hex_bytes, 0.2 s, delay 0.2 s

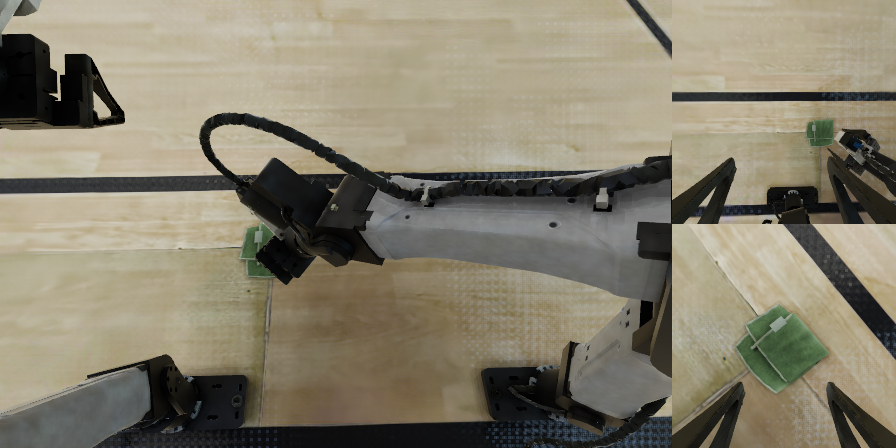R -78 484 215, -39 87 30, 59 -1 81, 84. L -277 239 250, 0 88 47, 100 -2 2, 93. Camera 551, 1 89 46, 100 -1 0

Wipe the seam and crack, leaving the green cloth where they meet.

7FD80A7CF7FB7E2800014800800800800800800000
